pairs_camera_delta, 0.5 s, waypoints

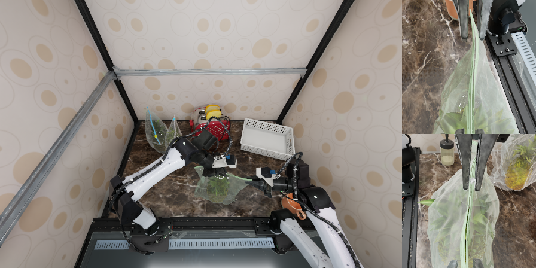R 204 198 643, -90 4 44, 24 -80 55, 13. L 101 172 659, 70 58 41, -26 75 -61, 8. Camera 886, 0 -64 -77

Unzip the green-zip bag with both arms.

R: position x=+0 y=+0 z=+0 rotation rx=-0.2 ry=+0.1 rz=+0.2 grip=-13 | L: position x=+46 y=+6 z=-12 rotation rx=-0.5 ry=+0.8 rz=-0.6 grip=-2
